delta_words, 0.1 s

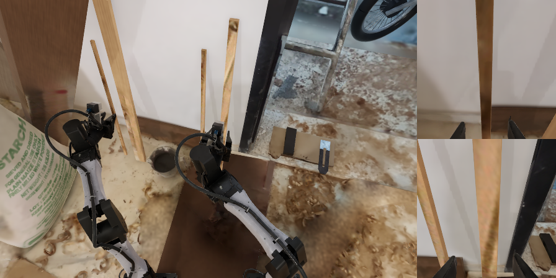R 29 812 447, 23 23 94, 97 -1 -24, 51. L -399 910 581, 24 29 92, 97 -3 -24, 38. Camera 1186, -1 89 46, 100 1 0

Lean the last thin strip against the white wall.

R left 3 up 4 near 15 tipaway 0 open 1 L left 2 up 18 near 20 tipaway 2 open 1
